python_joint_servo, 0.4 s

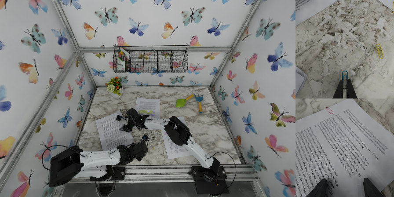R joints 56 148 111 -6 -20 -18, 317 258 15, 12 77 -63, 99 -14 2, 60. L joints -69 65 20 -16 -18 -25, 139 108 33, 47 -30 -83, -61 -79 -6, 7. Camera -123 67 890, 63 -1 -78, -1 -100 0
right.servo_j([0.969, 2.581, 1.938, -0.100, -0.346, -0.322])
right.gripper.move(0.060)
left.servo_j([-1.196, 1.137, 0.356, -0.283, -0.321, -0.435])
left.gripper.move(0.007)

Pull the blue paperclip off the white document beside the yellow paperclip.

right.servo_j([0.968, 2.604, 1.921, -0.133, -0.321, -0.324])
right.gripper.move(0.059)
left.servo_j([-1.315, 1.372, 0.432, -0.057, -0.517, -0.650])
left.gripper.move(0.003)
